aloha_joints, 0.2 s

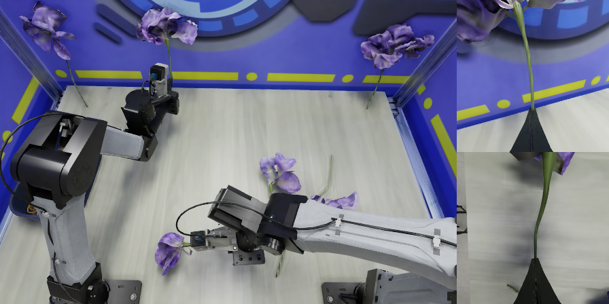R joints 67 90 56 -41 -8 -27, 103 -5 63, -3 30 -95, 100 9 0, 2. L joints -13 124 59 60 0 5, 555 184 123, 97 -22 -7, -22 -97 -9, 0. Camera -11 5 702, 50 1 -87, 1 -100 0
[-0.222, 2.168, 1.038, 1.053, -0.008, 0.092, 0.00, 1.171, 1.569, 0.980, -0.711, -0.138, -0.472, 0.02]

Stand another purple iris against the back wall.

[-0.224, 2.170, 1.036, 1.045, -0.008, 0.085, 0.00, 1.168, 1.555, 1.000, -0.735, -0.142, -0.475, 0.00]
